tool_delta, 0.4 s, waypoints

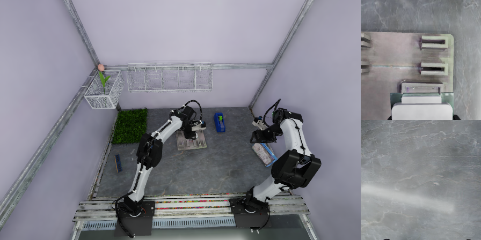R 443 708 420, -24 96 11, 96 22 15, 61. L 90 785 509, 46 88 6, 15 -1 -99, 43. Camera 889, 0 77 63, 100 0 0

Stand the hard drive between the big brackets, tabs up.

R489559504485491486499 L474499528498485503457
